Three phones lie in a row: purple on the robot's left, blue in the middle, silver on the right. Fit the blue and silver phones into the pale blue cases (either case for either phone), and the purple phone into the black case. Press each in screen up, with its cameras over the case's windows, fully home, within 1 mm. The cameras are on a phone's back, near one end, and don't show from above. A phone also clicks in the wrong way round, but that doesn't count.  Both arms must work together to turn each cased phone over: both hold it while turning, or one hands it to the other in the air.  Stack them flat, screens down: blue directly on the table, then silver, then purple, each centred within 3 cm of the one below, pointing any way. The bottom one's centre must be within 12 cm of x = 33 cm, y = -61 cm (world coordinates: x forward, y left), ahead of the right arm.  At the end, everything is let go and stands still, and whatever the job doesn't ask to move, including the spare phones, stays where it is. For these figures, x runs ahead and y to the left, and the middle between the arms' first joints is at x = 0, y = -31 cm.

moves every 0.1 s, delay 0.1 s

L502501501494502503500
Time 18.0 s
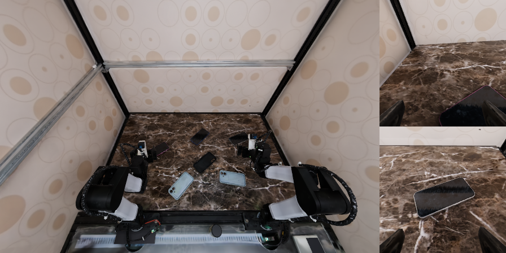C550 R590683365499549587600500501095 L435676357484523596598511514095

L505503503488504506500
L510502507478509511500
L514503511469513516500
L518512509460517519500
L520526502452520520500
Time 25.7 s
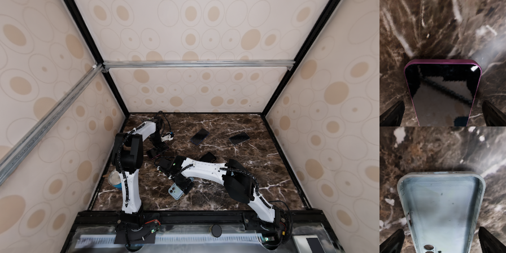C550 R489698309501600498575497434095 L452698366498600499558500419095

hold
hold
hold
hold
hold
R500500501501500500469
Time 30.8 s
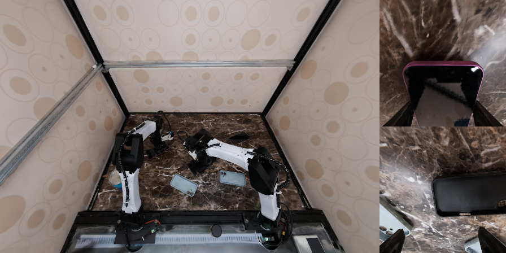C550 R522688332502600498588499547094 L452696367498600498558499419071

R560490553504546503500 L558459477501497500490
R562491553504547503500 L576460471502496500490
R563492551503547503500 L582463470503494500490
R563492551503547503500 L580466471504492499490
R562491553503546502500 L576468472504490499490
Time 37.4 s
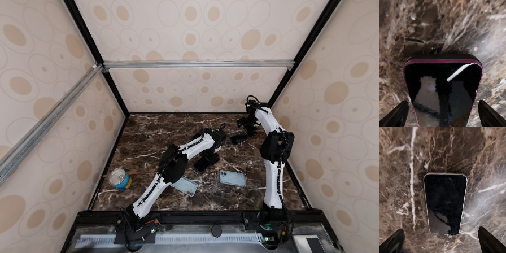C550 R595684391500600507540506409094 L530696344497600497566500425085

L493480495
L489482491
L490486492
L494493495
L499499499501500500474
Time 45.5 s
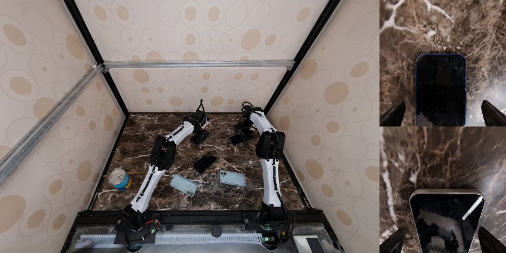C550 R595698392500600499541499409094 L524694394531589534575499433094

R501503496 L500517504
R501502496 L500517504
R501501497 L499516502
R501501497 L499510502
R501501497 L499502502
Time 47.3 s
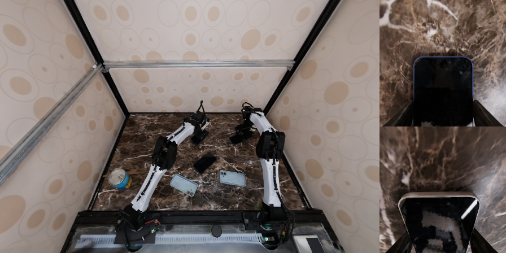C550 R595700391500600497541497409071 L524698396531589534574500433071

R499498502501500500461 L499500498499500501460
R499498501501500500461 L499500498499500500460
R499498501 L499501498
R499498501 L499501498
R500486501502500500490 L496489496
R500474501504500500490 L494477493
R495459490505489500490 L485462476498508503490
R490445480506477500490 L476448458498515505490
R486445468506464500490 L468442438498526506490
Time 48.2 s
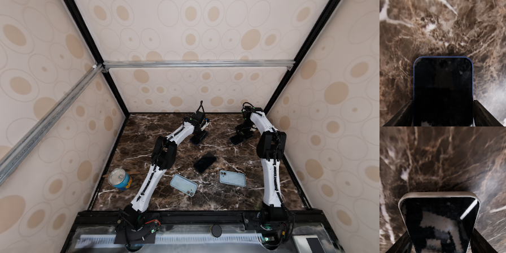C550 R595695387500600496546496412071 L520697390527592528571500430071

R481454466506455500490 L468438429500534504490
R478470463505449499490 L470443426501540500490
R477481464504446499490 L471452424501543499490
R479485464503446499490 L471466421500544497490
R480484466504446500490 L470475418499544496490
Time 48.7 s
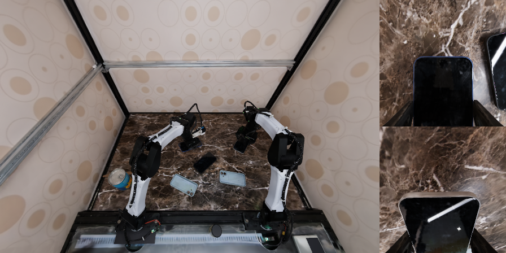C550 R587682368501600496587498452071 L504682362528595510535500406071

R480484466505445500490 L469482415499544493490
R480486464504445500490 L469486415500544491490
R479489463504445500490 L471491416500543488490
R479493463503445500490 L473495418500541486490
R479496462503445501490 L478498428500536485490
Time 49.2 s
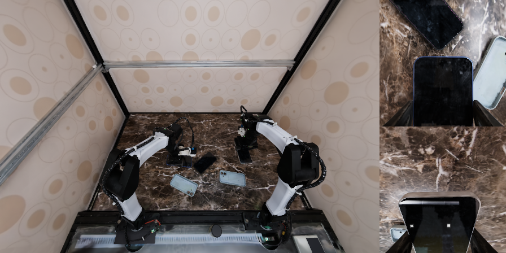C550 R579678350502600498599499516071 L488681331533594491486496401071

R480498462502445501490 L482499437499532485490
R480501461502446501490 L490497453499524487490
R479503461502446501490 L496496464499518489490
R479505460501446501490 L501494475499511491490
R479507461501447501490 L503494481498506492490
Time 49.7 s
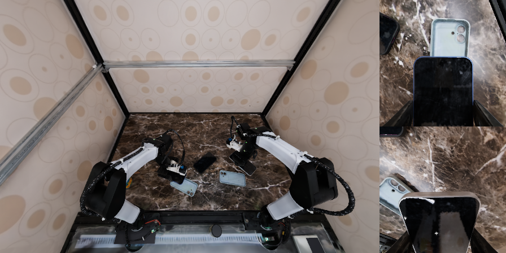C550 R572678331502600499567500574071 L482683316537591482459499409071

R482507466501453501490 L504493485497503493490
R484508470501458501490 L504494485496502494490
R488506480501469501490 L504494486496501494490
R491504487501477501490 L504494486496500495490
R495503495500487501490 L504494488497500496490
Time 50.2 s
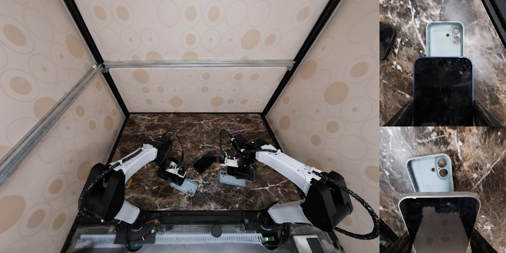C550 R566680318501600500524500597071 L482683315539590481456500410071

R497502498500492501490 L503495492497500497490
R498502499500496501490 L502498495
R498502499 L501500497
R498502499
R498501499
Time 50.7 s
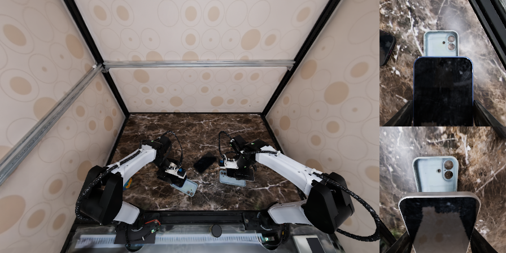C550 R566680318501600500518499598071 L483681313542588479456500410071

R498501499
R498501498
R499501499
hold
hold
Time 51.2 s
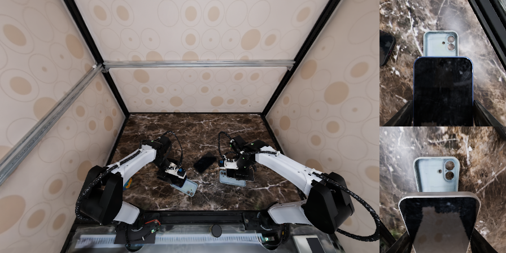C550 R566681318501600500518499598071 L483681313542588479456499410071

hold
L512508499502500499490
L524515498503500498490
L535526494504499500490
L543531494504497501490
L537531499504495500490
L527528506504494499490
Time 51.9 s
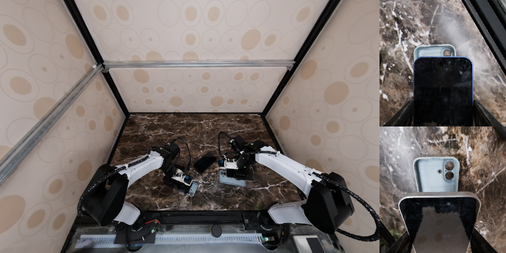C550 R566681318501600500518499598071 L493690305540588476452498413071

L515521509503494499490
L507517508501495500490
L504511507501496500490
L503506506502497500490
L504504506502497500490
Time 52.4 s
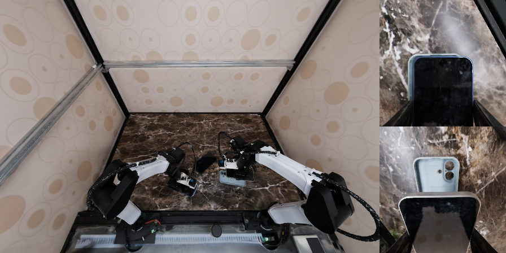C550 R566681318501600500518499598071 L495695305541588477455497411071

L503504506502498500490
L503504505
L503504505
L503504505
L502504505
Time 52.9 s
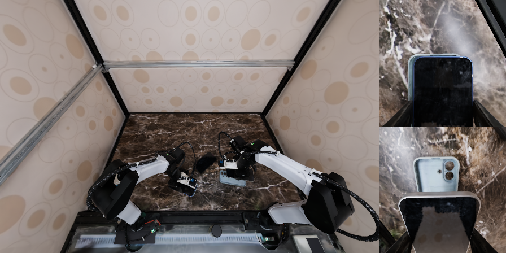C550 R566681318501600500518499598071 L496695306541588477457497410071

L502504504
L501504504
L501504503
L501504503
L501504503
L501504503
L501504503
L501504503
L501504503
L501504503
L501504503
L503499504502500500490
L505495505502498500490
L506498506
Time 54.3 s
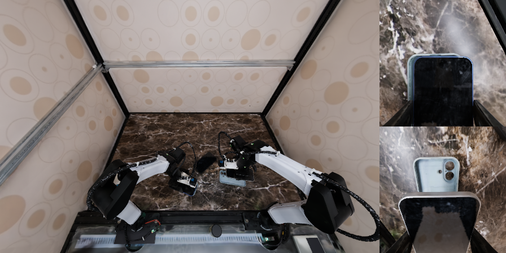C550 R566681318501600500518500598071 L496696306541588478458497409071

L507502506
L506502506
L505501506
L505501506
L505501506
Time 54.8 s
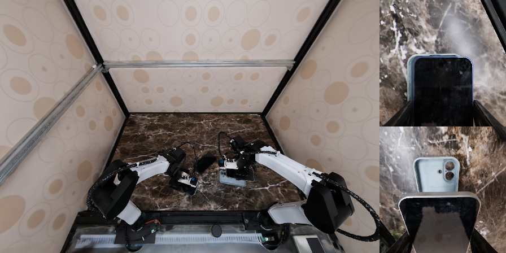C550 R566681318501600500518500598071 L497696306542588479460497408071

L505501506
L505501506
L505501506
L505501506
L505501506
L505501506
L505501506
L505501506
L505501506
L503495504
L502488502502499499490
L497483506
L492479509502498500490
L489479512
L488480515503500499490
L492482513503501499490
L495485508503502499490
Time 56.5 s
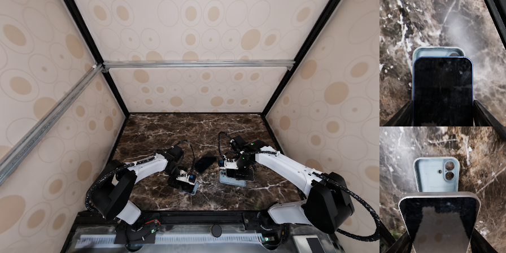C550 R566681318501600500518500598071 L494694309542589480463496407071

L498486504503502499490
L498487503502502499490
L499487503
L499487503
L499488504
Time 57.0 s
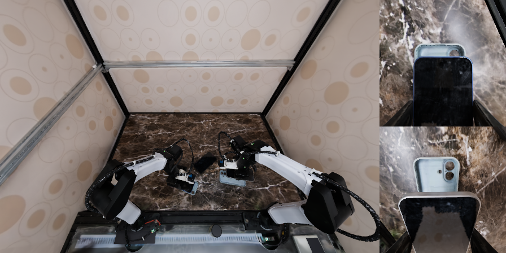C550 R566681318501600500518500598071 L493693309542589479462496408071

L499490503
L499495501
hold
hold
hold
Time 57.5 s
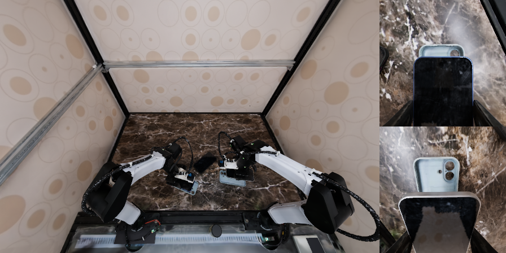C550 R566681318501600500518500598071 L493690310542589480461498408071

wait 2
L507503499
L513506497
L517510496
L518514495500498500490
L511518497499497501490
L505520498499497502490
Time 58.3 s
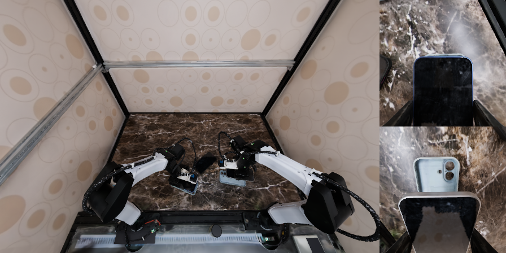C550 R566681318501600500518500598071 L498690309544588482460501408071

L500519497498497502490
L499516496498498502490
L499513496498499502490
L499512495498499503490
L498512495498499503490
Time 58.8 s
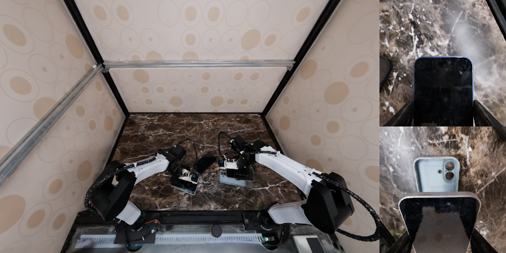C550 R566681318501600500518500598071 L499692310544588483462502408071

L498512495497499503490
L498510495498499502490
L499507497
L500502498
hold
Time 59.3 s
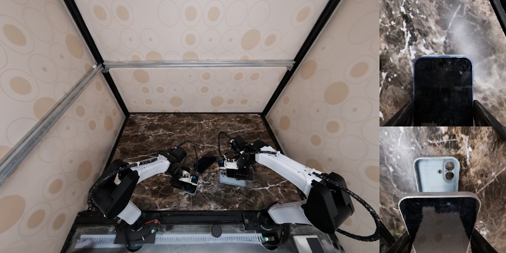C550 R566681318501600500518500598071 L498695308542589482462499407071

hold
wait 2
L501502499
L501505498
L501505498
L501504499
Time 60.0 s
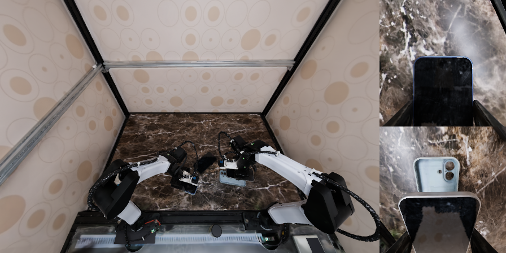C550 R566681318501600500518500598071 L498696308543589482462499407071

L501502501
hold
hold
hold
L500501501500500500516
L500501501500500500516
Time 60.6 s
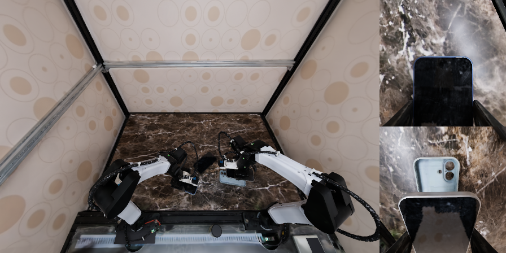C550 R566681318501600500518500598071 L499696308543589482462499407071

L500501501500500500514
hold
hold
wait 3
L499492500500500502500
L499484500501500504500
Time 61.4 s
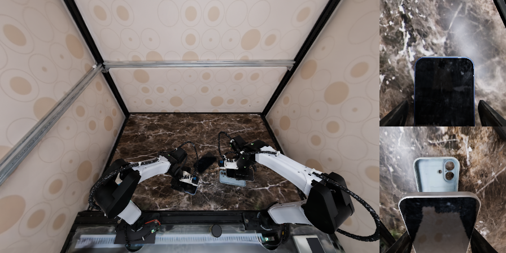C550 R566681318501600500518500598071 L499697308543589482462499407085

L495483502506500516500
L493485504512500527500
L489488504515500533500
L482492505515497535500
L478497506512495530500
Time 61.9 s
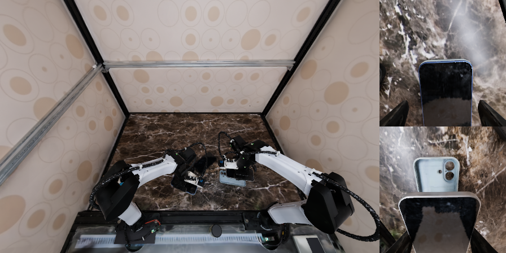C550 R566681318501600500518500598071 L501692308519598492458501409085

L477500506509495525500
L481500505506496517474
L487498504504497510474
L492497503503498506486
L495496502502499504500
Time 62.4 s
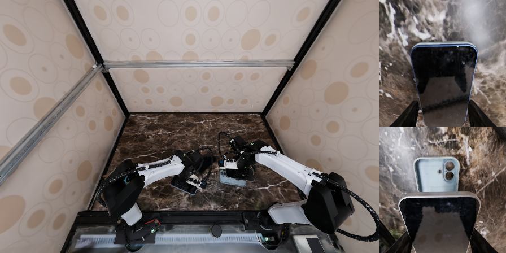C550 R566681318501600500518500598071 L496693309501600499461499408060

L496496502501499503500
L497496502501499503500
L501504504502499501486
L504512505503500499486
L504518504502500498492
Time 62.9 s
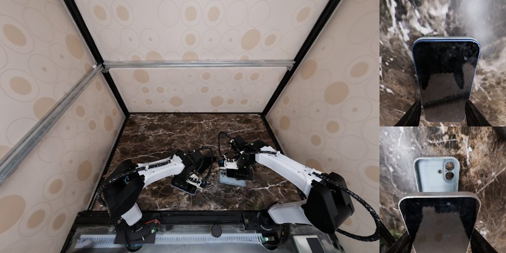C550 R566681318501600500518500598071 L496693310499600501462500407047

L503521503
L497520498500500500500
L494518496499500502500
L494514496
L494513495
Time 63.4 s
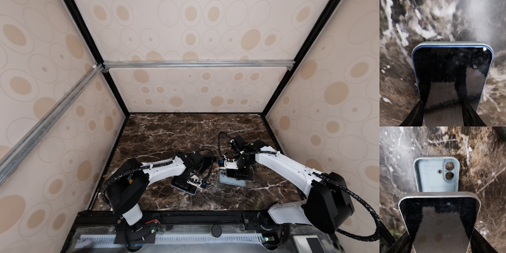C550 R566681318501600500518500598071 L497697311500600501462501407047

L494512496
L495509496
L495509496
L495509496
L495509496
L495509496
L495509496
L495509496
L495509496
L495509496
L495509496
R492511503502500500490 L495498496
R485522505504500500490 L495488496
R481534504504499500490 L492473497
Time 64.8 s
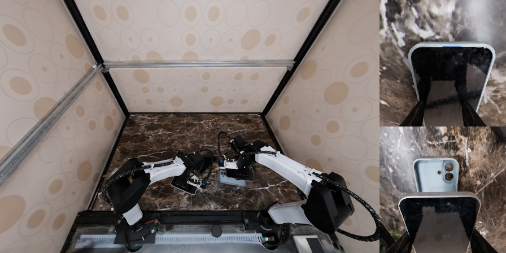C550 R564682319500600502516498599071 L496697311499600501462501407047

R482542502 L490458499
R490536500500502499490 L489462503
R496527498499502499490 L487474505
R500516499 L485489502500500500540
R501510499 L489495501499501500540
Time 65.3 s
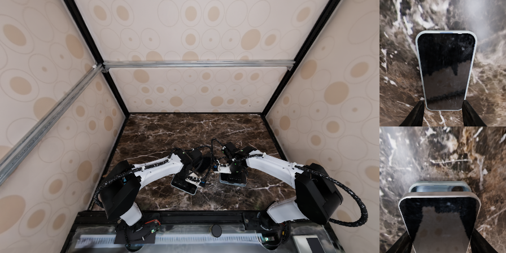C550 R560693318500600501515499599071 L493689311497600501463500407065

R501508499 L493496499500501500529
R502507497 L494496499500501499509
R502507497 L494496499500501499505
R503507496 L495496499
R502506497 L497495499
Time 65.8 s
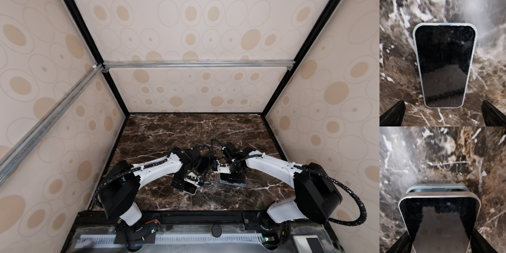C550 R560694318500600502516498599071 L492689311497600500463499407094

R502504498 L498496499
L499498499
hold
hold
hold
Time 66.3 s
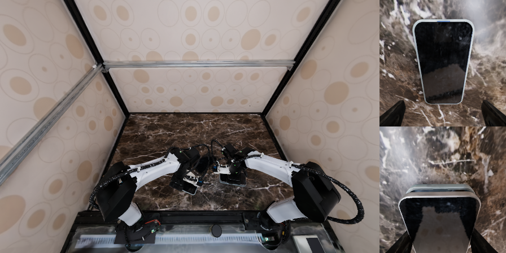C550 R560695317501600501516499599071 L491688311498600501462500407094

hold
R500502499
R500505499
R500505499
R500503500
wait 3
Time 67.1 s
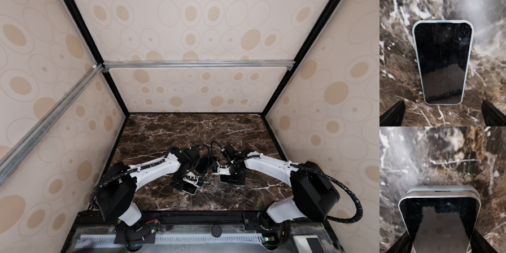C550 R560696317501600500516499599071 L492688311498600500462500407094

hold
R500500501500500500516 L503507503501500499500
R500500501500500500516 L505514506502500497500
R500500501500500500515 L505524506502500497500
L505530506
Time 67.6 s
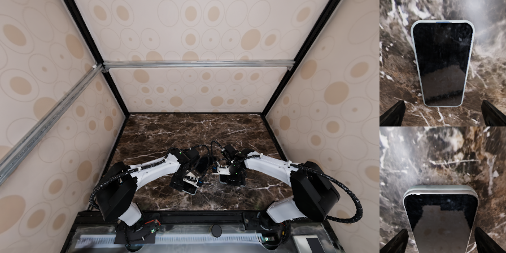C550 R560696317501600500516499599085 L491690311499600501463500407094

R502491500 L506528506
R504482500 L506524507
R509479499 L504517505501500500500
R512478499 L500514502499500501500
R511484499 L499511501
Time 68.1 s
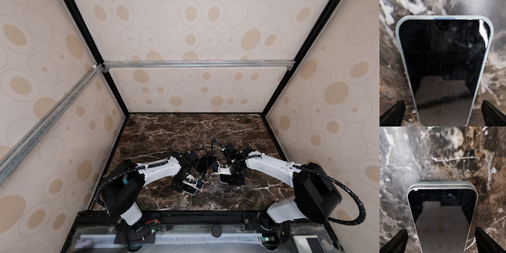C550 R561694317501600500517500599086 L491697311499600501463500407094

R507489499 L499508500
R503493499 L500506501
R502494500 L501506501
R501494502 L501506501
R501494502501498501474 L501506501
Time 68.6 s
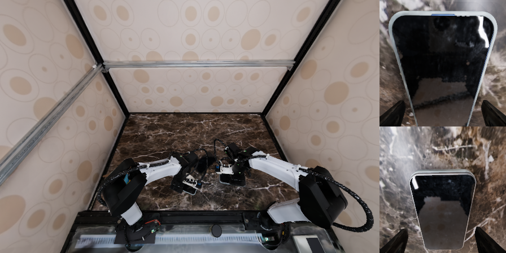C550 R563692316501600500517500599086 L491699311498600500463499407094

R501494502501498501474 L501505501
R500495503501499501486 L501503501
R499497502
hold
hold
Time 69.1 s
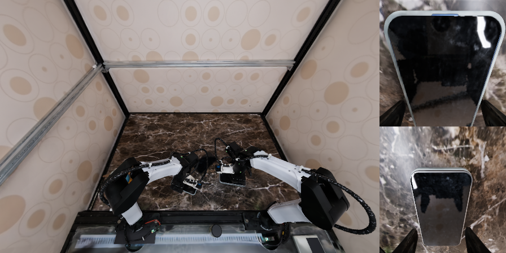C550 R563690316501600501515499599061 L491700311498600500463499407094

R498507503501500501486
R496514507503500501486
R497519506503500501492
R499524503
R502525496498500499500
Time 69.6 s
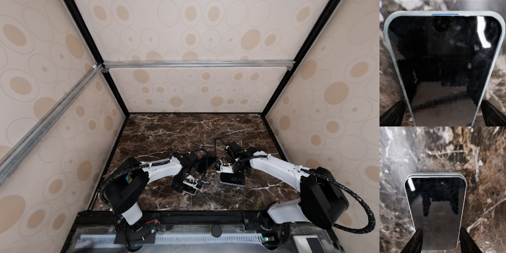C550 R562692318499600504515497599047 L491700311498600500463499407094

R504523492496500498500
R503517493497500498500
R503513494
R503511495
R502511495
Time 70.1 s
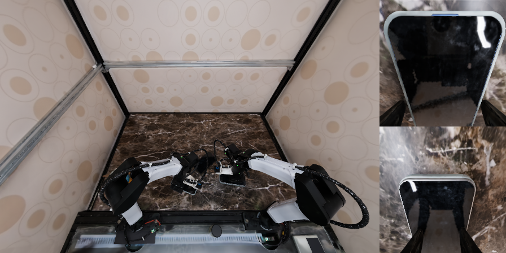C550 R563695317500600502515498599047 L491700311498600500463499407094

R502511495
R502511495
R502510495
R503508495
R502505496
R502505496
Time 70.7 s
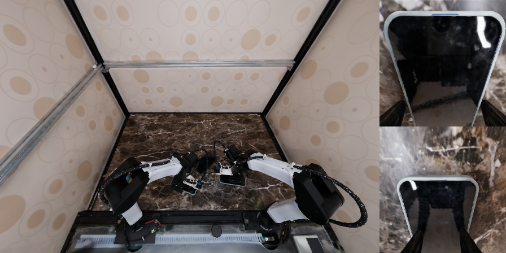C550 R563697317500600502515498599047 L491700311498600500463499407094

R502505496
R503505496
R503505496
R502505496
R502505496
R502505496
R502505496
R502505496
R503492496 L500499500501500500460
R503479497 L500499500501500500460
R496461500500505508500 L500499500501500500460
R489443505504508517500 L500499500501500500460
R478442512509513530500 L500487500501500500460
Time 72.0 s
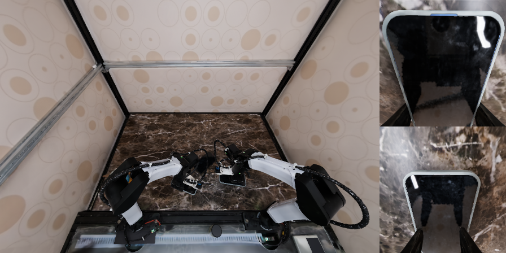C550 R563691317497600503518498598047 L491700311498600500463499407074

R469450513511516540500 L500475500501500500460
R463461512509515547523 L505461505501494490490
R457466514509513551523 L512450512503487479490
R452461520511509555522 L518453516503480467490
R447454525513505558510 L523462517502476461490
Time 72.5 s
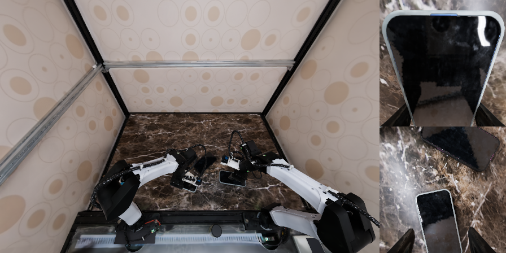C550 R556681320454587518539502592074 L491689314510599501472504404074

R445445529515498560515 L528473516500476456490
R444438531517493560511 L532477517499477453490
R444431531519484558512 L538471522500480448490
R445428530521477556507 L544463529502482444490
R452427526523473548500 L548454533503488440490
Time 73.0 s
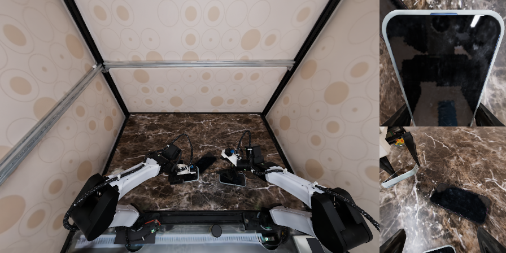C550 R539674330412542523533518593094 L495686318553585508509504400074

R457427519524471541500 L549448535505492438490
R467433511523474532500 L550440537507500437490
R475437506523478525500 L549437537508506438490
R486446501520485517500 L545434534511513443490
R493459498515490511500 L541431531514517446490
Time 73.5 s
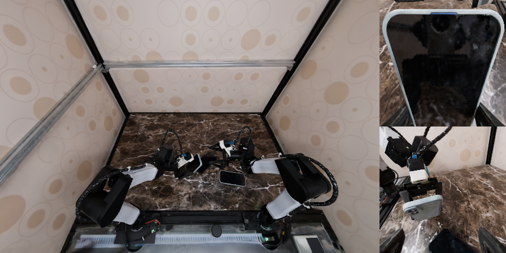C550 R529663337400507506507512599094 L508681329588545514521489403074

R496469497511493507500 L533434523516517453490
R496476498509495504500 L526437517517517461490
R496480499507496503500 L519440511518514469490
R496481500507496503500 L511445505519511477490
R497484500506497502500 L505453499518508484490
